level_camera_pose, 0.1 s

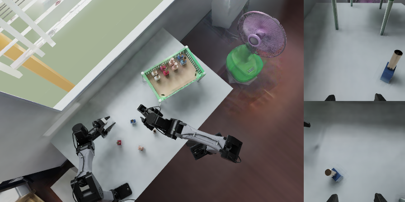R -42 1147 124, -59 71 38, 59 6 81, 43. L -235 1223 96, 71 33 63, 67 -3 -74, 45. Camera 1322, 0 99 17, 100 0 0
R490787281441571538559506581043 L441806274571533563567497426045

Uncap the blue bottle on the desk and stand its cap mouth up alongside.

R483795270435567537553506584043 L453814269585519549549505413045
